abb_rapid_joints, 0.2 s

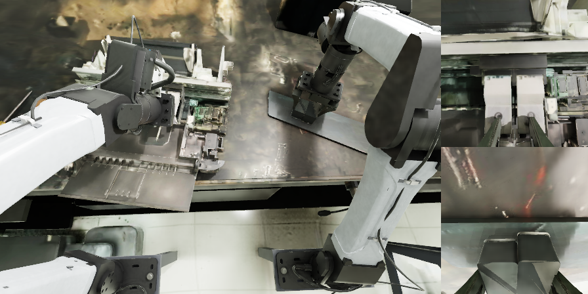R joints -6 129 103 -73 -4 19, 391 -259 41, -16 8 -98, -43 -90 0, 64. L joints -19 87 54 -23 -5 -8, 365 123 106, 55 -10 -83, -16 -99 1, 32. Camera 66 -4 568, 38 -2 -92, -4 -100 1
T_ROB_R: MoveAbsJ [-5.8,129.0,102.8,-73.4,-3.7,19.5], vmax, fine, tool0;
T_ROB_R: g_MoveTo 63.6;
T_ROB_L: MoveAbsJ [-18.6,87.4,54.0,-22.8,-5.0,-7.8], vmax, fine, tool0;
T_ROB_L: g_MoveTo 31.8;

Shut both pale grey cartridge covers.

T_ROB_R: MoveAbsJ [-6.3,129.6,101.2,-72.3,-3.5,19.1], vmax, fine, tool0;
T_ROB_R: g_MoveTo 59.7;
T_ROB_L: MoveAbsJ [-19.4,88.4,52.7,-21.6,-6.1,-9.2], vmax, fine, tool0;
T_ROB_L: g_MoveTo 31.0;
